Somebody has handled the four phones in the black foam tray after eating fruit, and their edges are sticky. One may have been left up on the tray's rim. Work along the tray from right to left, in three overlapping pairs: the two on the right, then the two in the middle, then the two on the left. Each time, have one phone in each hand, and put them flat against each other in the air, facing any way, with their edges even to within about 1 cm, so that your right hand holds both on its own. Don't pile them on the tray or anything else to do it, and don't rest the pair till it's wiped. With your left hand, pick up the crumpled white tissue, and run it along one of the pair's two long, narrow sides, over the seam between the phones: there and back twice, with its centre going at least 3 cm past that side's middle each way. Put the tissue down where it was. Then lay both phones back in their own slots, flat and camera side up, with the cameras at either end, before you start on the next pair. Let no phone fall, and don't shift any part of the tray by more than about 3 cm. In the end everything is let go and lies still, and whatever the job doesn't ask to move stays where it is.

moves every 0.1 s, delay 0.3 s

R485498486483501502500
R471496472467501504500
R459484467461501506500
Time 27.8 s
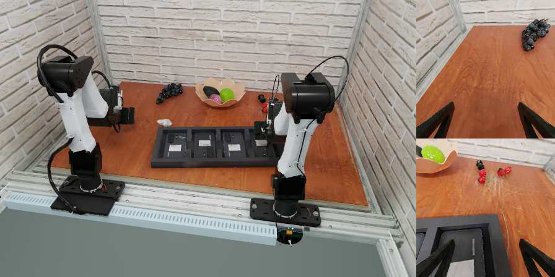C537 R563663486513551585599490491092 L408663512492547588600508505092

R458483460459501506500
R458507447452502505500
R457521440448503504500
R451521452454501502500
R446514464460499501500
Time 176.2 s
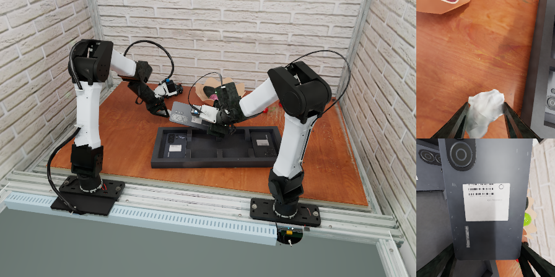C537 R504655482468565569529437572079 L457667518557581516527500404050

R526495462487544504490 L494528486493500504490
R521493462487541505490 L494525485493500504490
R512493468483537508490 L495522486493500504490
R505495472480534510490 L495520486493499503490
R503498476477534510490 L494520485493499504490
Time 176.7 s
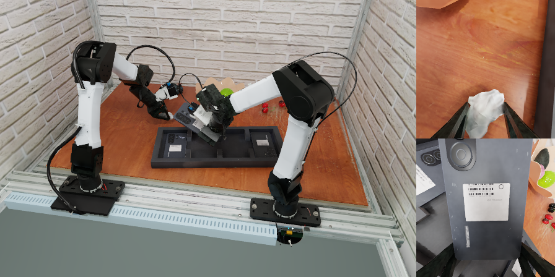C537 R505656467491579561565458563079 L457670519557580518526503404050

R502506473474533508490 L494520485492499504490
R504509467471532505490 L494519484492499504490
R506508464470532503490 L495517486493500503490
R508504463471533500490 L496512488494500502490
R509501462471534498490 L498506493496500501490
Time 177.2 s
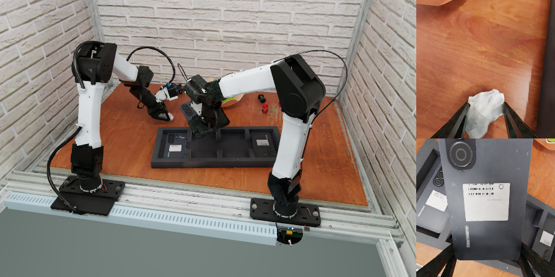C537 R499652462493590542592489538079 L457672519556581518526503404050

R509503469477526496490 L499502496
R509505476482519495490
R512514482488510493490
R513520486492505492490
R517526486494501490490
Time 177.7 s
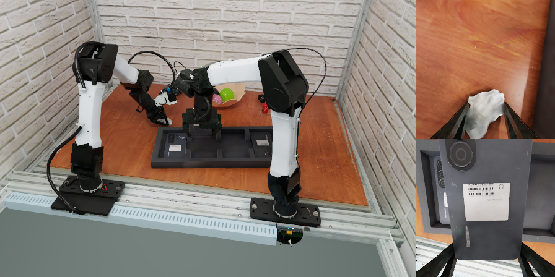C537 R493651456492598519600507503079 L456675516554583513527498404050

R521531486494499489490
R523528484494498488490
R523521485495498487490
R522514487496498488490
R521511488497497489490
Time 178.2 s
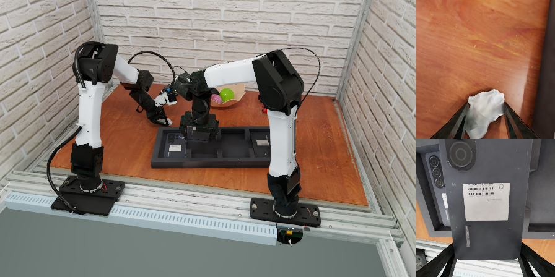C537 R492657455491599514600509497079 L456675516554583513527498404050

R522511488496497488490
R523511487496497488490
R522510487496497488490
R520508489497498489490
R515505492498498492490
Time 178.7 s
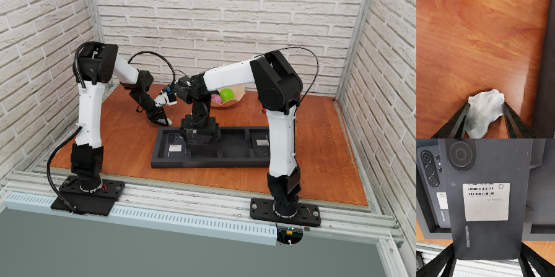C537 R493658454492599514600508497079 L456675516554583513527498404050

R510502496499499495490
R506501498499499497490
R503500499
hold
hold
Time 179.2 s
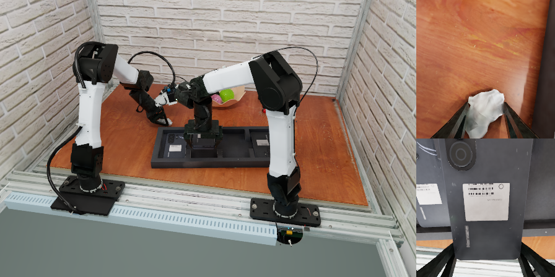C537 R497660452501599511600500499079 L456675516554583513527498404050

hold
hold
R497507502501500501490 L500499501500500500528
R495514503502500502490 L500499501500500500528
R496521501 L500498500500500500524
R498523499500499501490 L500496499
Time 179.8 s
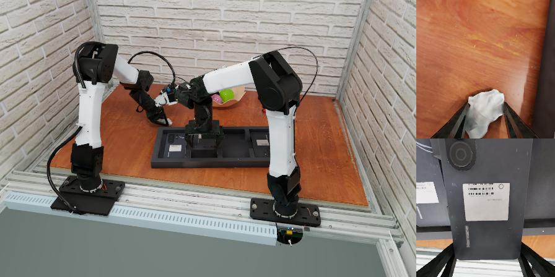C537 R498660451501599511600499500079 L456675516554583513527498404052

R497516501 L500488497498500501500
R495509504 L499479495497500501500
R494504507 L501462511505496495500
R494503509 L503446530514491488500
R495502509 L496431544524484477500
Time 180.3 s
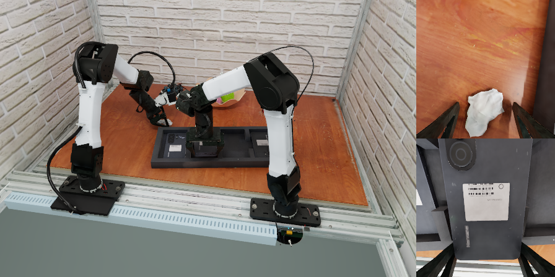C537 R498667451503600510600497500079 L455675515554584511526496404076

R494501509 L487425550529479469500
R494498508 L475423538530479464500
R494497508502501503490 L471418530532481461500
R494496508502501503490 L469408513537486462500
R494497508502501503490 L468398499541491464500
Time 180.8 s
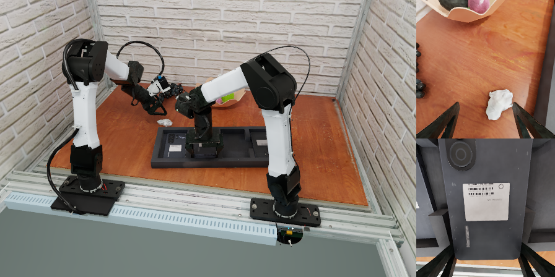C537 R498669451503600509600497501079 L449660524565566538546506411076

R494497508502501503490 L470395479543496469500
R494496507502501503490 L471395464545500474500
R494496505 L476413451540502482500
R496497503 L478431444534502488500
R497498501 L488449460525502493500
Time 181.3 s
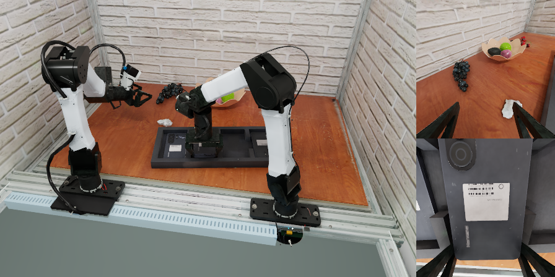C537 R498669452502599510600498501079 L434637520572519567567510426076

L497462478518502497500
L502471493513502499500
L502480497509501500500
L501484498507500500500
L501486499506499500500
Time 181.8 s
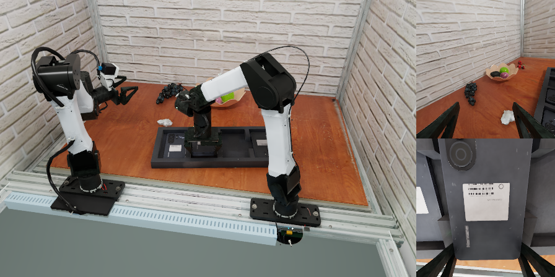C537 R497669453501599511600499501079 L428623507573494568568520429076

L500488499505499500500
L499492500504499500500
L499496501
L499499502
L499501502
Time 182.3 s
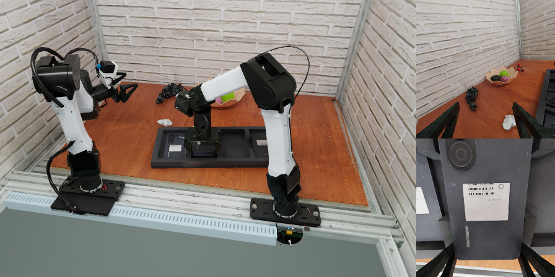C537 R496668453501599512600499501079 L428620506574490567567524430076

L498502502
L499502502
L499502502
L500502501
L500502501
